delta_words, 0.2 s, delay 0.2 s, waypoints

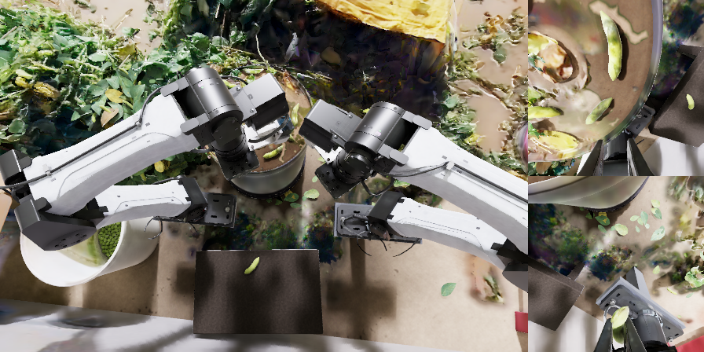R 120 597 129, -4 100 -3, 83 5 56, 11. L -81 565 165, 1 100 -2, 40 -2 -92, 23. Camera 927, -5 97 23, 100 6 0

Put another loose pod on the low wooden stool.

R left 15 down 34 near 57 tipaway 2 ccw 1 close 2 L right 9 up 12 away 69 cw 15 open 1
